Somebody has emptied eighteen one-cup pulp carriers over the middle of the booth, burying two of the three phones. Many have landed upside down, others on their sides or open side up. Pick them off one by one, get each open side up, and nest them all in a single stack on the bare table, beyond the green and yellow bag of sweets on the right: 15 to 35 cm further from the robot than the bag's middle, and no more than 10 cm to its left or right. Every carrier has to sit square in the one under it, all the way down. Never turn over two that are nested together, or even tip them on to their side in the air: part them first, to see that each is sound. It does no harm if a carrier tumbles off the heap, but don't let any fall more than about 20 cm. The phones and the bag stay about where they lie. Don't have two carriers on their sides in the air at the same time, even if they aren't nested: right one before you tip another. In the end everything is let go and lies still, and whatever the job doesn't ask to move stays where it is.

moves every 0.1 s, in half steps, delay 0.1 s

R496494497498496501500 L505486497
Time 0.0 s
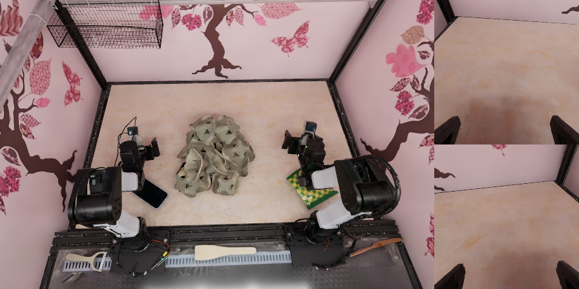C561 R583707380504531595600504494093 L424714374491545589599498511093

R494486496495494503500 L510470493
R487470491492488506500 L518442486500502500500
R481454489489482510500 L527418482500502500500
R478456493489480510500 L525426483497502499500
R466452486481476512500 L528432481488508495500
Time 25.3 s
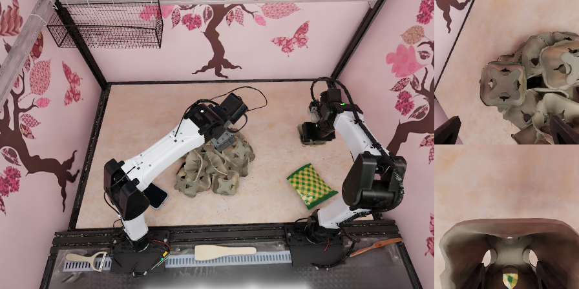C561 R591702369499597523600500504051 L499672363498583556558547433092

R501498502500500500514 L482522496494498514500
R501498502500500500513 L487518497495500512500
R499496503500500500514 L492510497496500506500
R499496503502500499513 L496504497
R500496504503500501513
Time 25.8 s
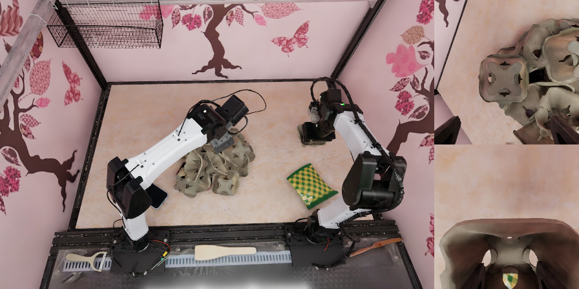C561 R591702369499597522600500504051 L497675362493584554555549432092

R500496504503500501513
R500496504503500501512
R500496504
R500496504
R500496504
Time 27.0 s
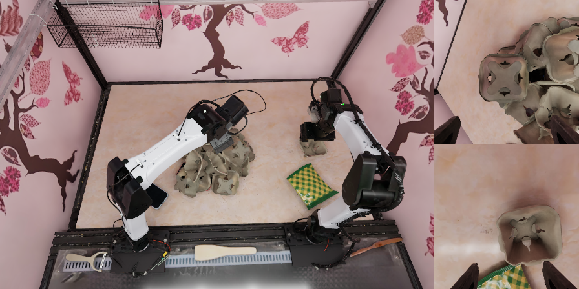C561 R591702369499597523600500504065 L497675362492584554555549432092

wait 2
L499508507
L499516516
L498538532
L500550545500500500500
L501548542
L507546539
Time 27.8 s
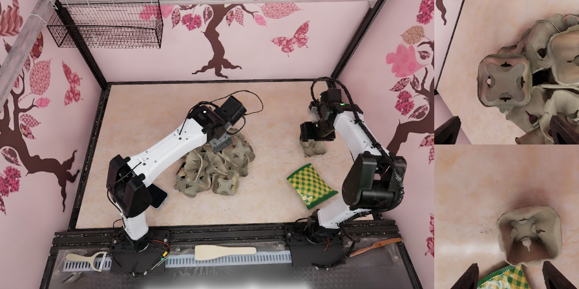C561 R591702369499597523600500504065 L495680365491584554555550432092

L510542533
L507538532
L507534530
L506532526
L508528521
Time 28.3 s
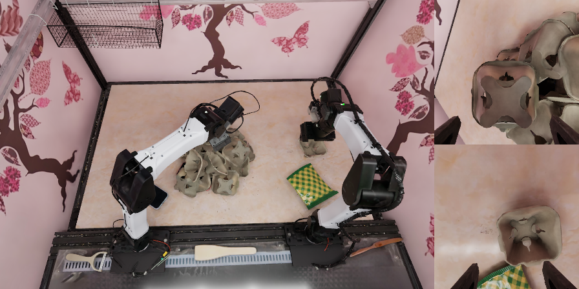C561 R591702369499597523600500504065 L495687370491584554554550432092

L506526517
L506524517
L504522516
L503522514
L504524512
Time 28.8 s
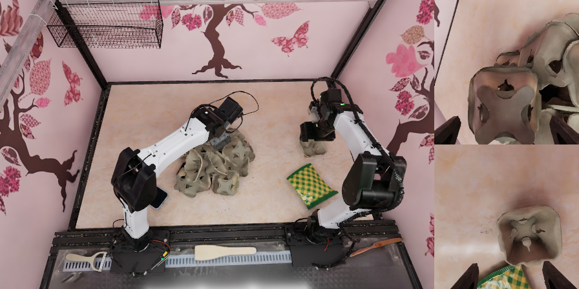C561 R591702369499597523600500504065 L495690373491583555554550433092

L505520509496502497495
L505516509496502497495
L505512509496500497494
L504510507499500498494
L504510507499500498494
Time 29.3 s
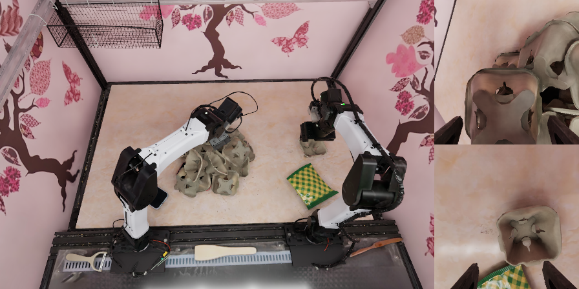C561 R591701369499597523600500504065 L495692373491584554554550432086

L504508507499500498494
L503508505499500498494
L502506504499500498494
L503502501499500498494
L502498499500500500494
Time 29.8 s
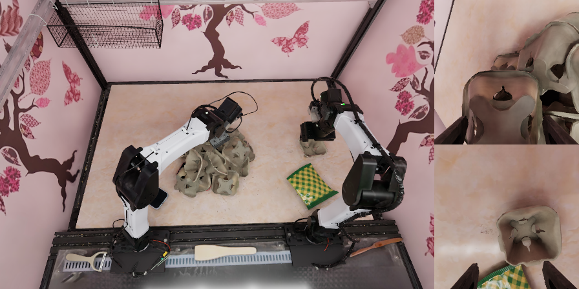C561 R591701369499597523600500504065 L496693374492584554554549432075

L500500500500500500494
L500498500500500500494
L500498500500500500494
L500498500500500500494
L499500498498500501494
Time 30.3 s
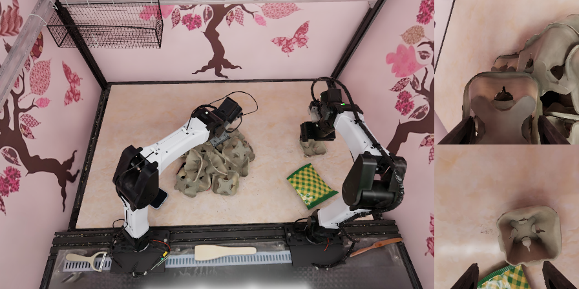C561 R591701369499597523600500504065 L496693374493584554554549432065

L499500498498500501494
L499500498498500501495
L499500498498500501495
L499500498498500501507
hold
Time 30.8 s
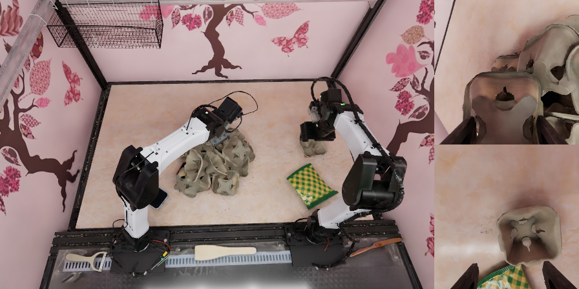C561 R591701369499597523600500504065 L496693374493584554554549432063

hold
hold
hold
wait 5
L501490497
L503480496
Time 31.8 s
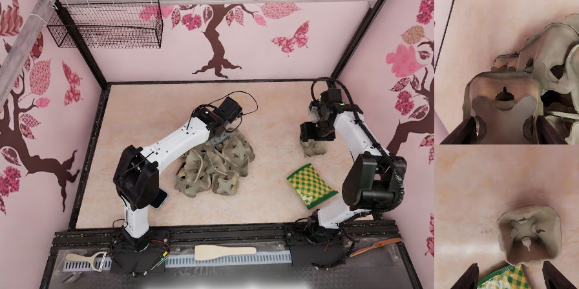C561 R591701369499597523600500504065 L496693374492584553554549431063

R491496500500500504463 L505456497501500497500
R479490499499502512463 L511434499502498495500
R456480498501502524481 L510422497498496483500
R436468497501504538500 L508424494492492475500
R418454497504504547500 L500438491485488467500
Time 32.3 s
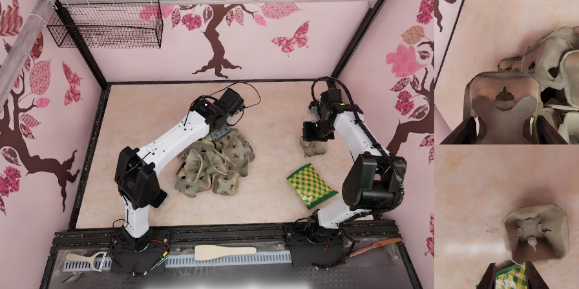C561 R588701369493597523600507502029 L498682374496585553556545431063

R404446497504504552500 L496446493480486461500
R427452502505502540500 L498470492485488470500
R425450502504504543500 L503476489484490468500
R421448504503504546500 L510476488483490462500
R435456504503502537500 L510474493488492468500
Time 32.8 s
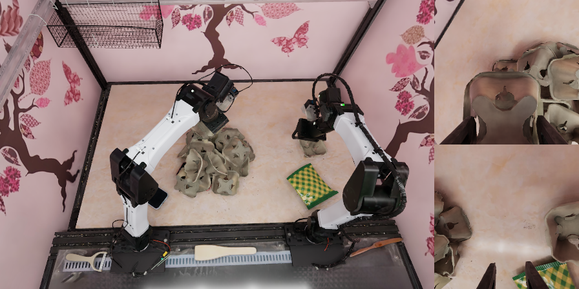C561 R575695367470592525595531499029 L497674373509589544568526432063

R426450504505502540500 L507464501490488463500
R420444505508504546500 L510462497488488459500
R434452507507502537500 L510464497492490466500
R428452505506502542500 L510460497492490462500
R421456504504502547500 L512456496492490457500
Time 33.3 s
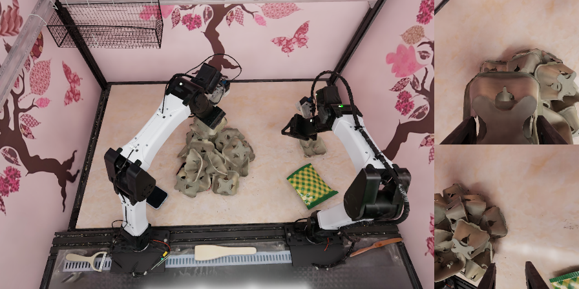C561 R563688367451582528585552497029 L496672374523591536577506436063

R434468502504500538500 L512458496494492462500
R427458502506500542500 L510452497495490460500
R422448506506502546500 L512448494496490453500
R436456506507502539500 L511448495500492460500
R429450507506502542500 L509446495500490455500
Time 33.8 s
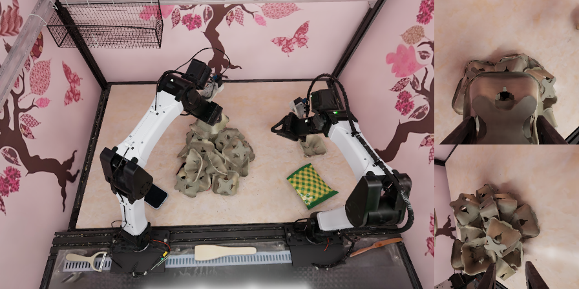C561 R551683366434569530571570495029 L496671373537589528581484443063

R424446510508502546500 L514444497500490451500
R437452508508500538500 L514452497501492459500
R430444509510502542500 L513452500501490457500
R426436513511504548500 L516450501500490451500
R438444511511500539500 L513454498501494459500
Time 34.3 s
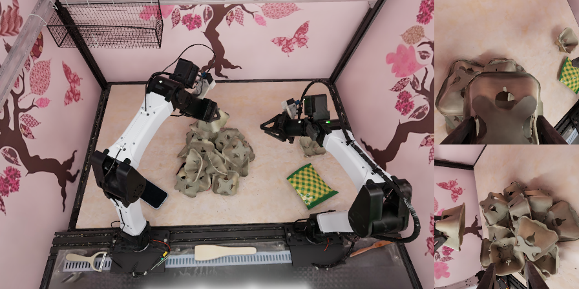C561 R540678365422553533554584493029 L495669373551582525580464453063

R437438512512500541500 L512450501502492456500
R432432517514504545500 L516448501502492452500
R419432508514504549500 L514452497499490445500
R414424508514504554500 L511450499497488441500
R422422515517508556500 L513446503499488440500
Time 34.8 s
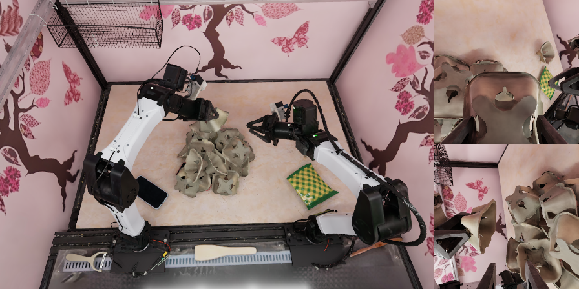C561 R526674364412533533532594491029 L495670373566571523574442466063

R429428523519510555500 L515444503500488439500
R451444527516512541500 L517442503507494452500
R464468527515512533500 L516440501507494452500
R476480523516512528500 L514438502507494452500
R481488521515510521500 L510442497508496458500
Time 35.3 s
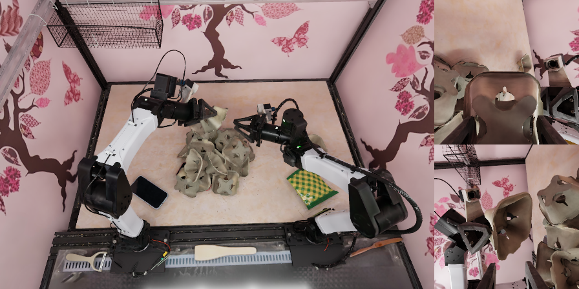C561 R514669364407511536509599492029 L495671373580555525560422480063

R489488517514508513500 L508440498506494454500
R496474518514508511500 L508438498506492450500
R497472515515506508500 L504440495503490445500
R497480513513506507500 L504436498504488442500
R497484513512504505500 L504430500506488441500
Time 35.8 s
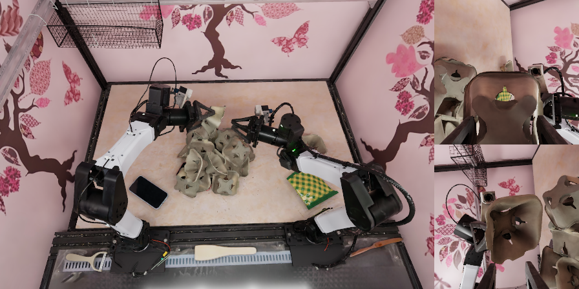C561 R513669364407505537503600494029 L494672373588538529541409495063

R497488511509504504500 L504424500506490441500
R497494508505502502500 L504424498508490442500
R498494505 L501424497509490444500
R499496503 L499436494514492457500
L499446494518496469500
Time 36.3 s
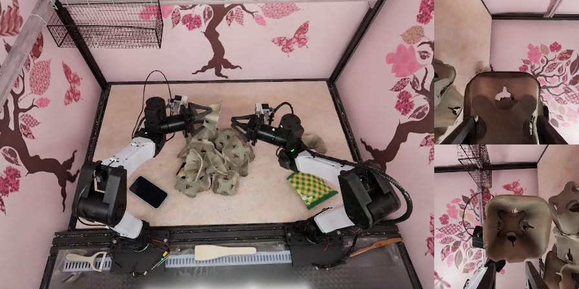C561 R513668366408502539501600498029 L494671374592515537513401509063

L500460496518498477500
L500478496516498483500
L500490496513498486500
L499486494512498489500
L499480494514498493500
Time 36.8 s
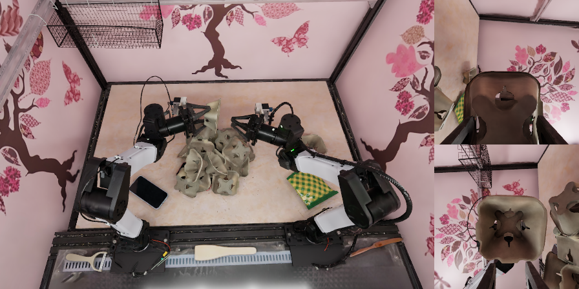C561 R513668366408502539501600498029 L495670374592505538502400509063

L499474494517498494500
L499476494515498495500
L501480493515500495500
L501482493514498497500
L499482494513500498500
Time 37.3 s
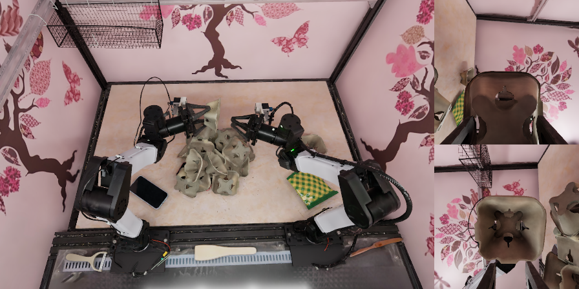C561 R513667366408501539501600498029 L494669374592502539500400507063

L500484496510500497500
L500484496510500497500
L500488496506500499500
L499492498
L499494498
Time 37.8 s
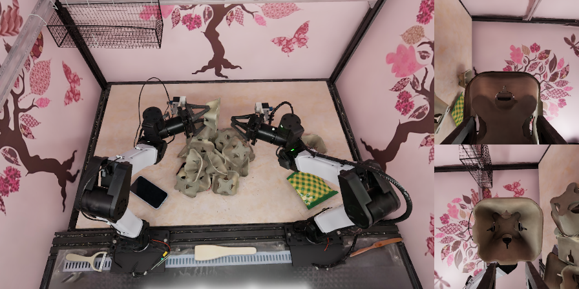C561 R513667366408501539501600499029 L494668374592500539498400503063

L499494498
L499494498
L499494498
L502496499
hold
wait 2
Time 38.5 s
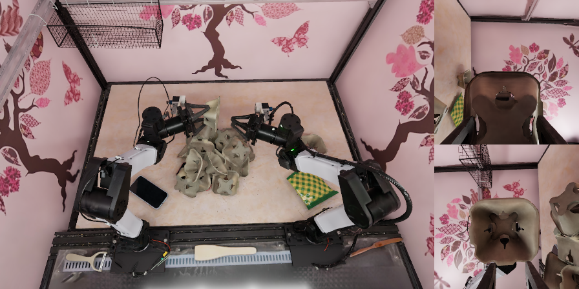C561 R513667366408502539501600498029 L494667374592499539498400502063

hold
hold
hold
hold
hold
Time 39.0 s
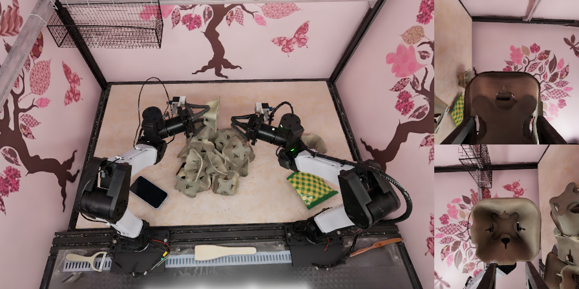C561 R513667366408502539501600498029 L494668374592500540499400503063

R485494505
R468488512502498504500
R443488520
R429490527501498506500
R443490525501502506500
R452488525504504507500
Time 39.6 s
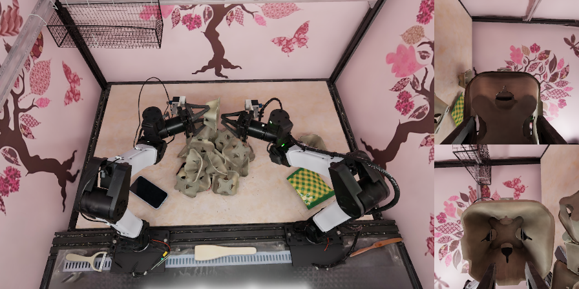C561 R503667369407502536501600498029 L494668374592500540499400503063

R459488525504506507500
R466486522504504507500
R477488516503504505500
R494488510503504505515
R499486507503504505515
